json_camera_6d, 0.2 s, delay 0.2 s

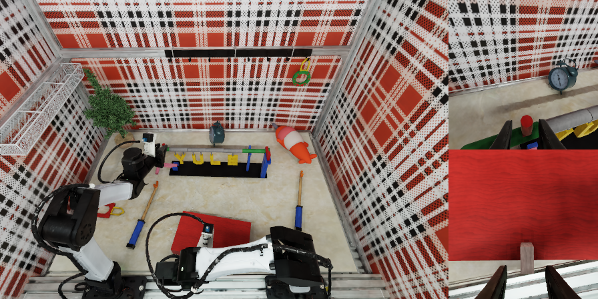R -59 361 738, 8 22 97, 98 15 -11, 41. L -266 -11 933, 29 -58 76, 95 22 -20, 29. Camera 882, 0 -65 -76
{"right": {"position": [-0.059, 0.361, 0.738], "rotation": [0.165, -0.964, 0.206, 0.983, 0.145, -0.109], "gripper": 0.041}, "left": {"position": [-0.266, -0.011, 0.933], "rotation": [0.047, -0.783, -0.621, 0.955, 0.218, -0.202], "gripper": 0.029}}

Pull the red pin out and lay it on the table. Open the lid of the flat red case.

{"right": {"position": [-0.058, 0.361, 0.748], "rotation": [0.162, -0.965, 0.205, 0.984, 0.142, -0.108], "gripper": 0.042}, "left": {"position": [-0.262, -0.012, 0.943], "rotation": [0.054, -0.791, -0.610, 0.955, 0.219, -0.200], "gripper": 0.028}}
